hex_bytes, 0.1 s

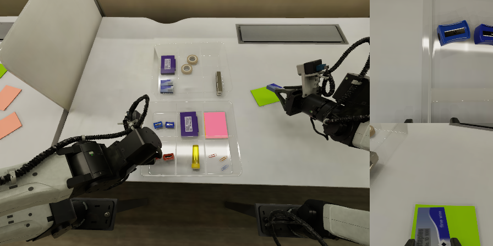R 314 448 312, -31 51 80, 94 4 34, 28. L -129 500 143, 10 86 50, 99 -13 2, 30. Camera 544, -1 91 40, 100 1 0

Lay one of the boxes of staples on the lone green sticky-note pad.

7A38238067EB7F4826FFF800800800800800800AD8
